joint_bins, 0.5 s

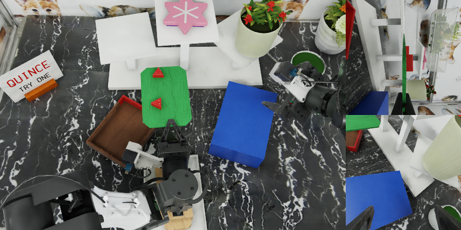R joints -5 80 58 -23 -36 -54, 376 -228 188, 60 55 -58, 79 -53 31, 87. L joints -69 108 41 61 -73 -94, 292 21 157, 99 10 -3, 3 -3 100, 3. Camera -17 6 836, 44 1 -90, 2 -100 -1

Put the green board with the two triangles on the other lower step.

128 128 128 128 128 128 247 160 128 130 132 147 133 0
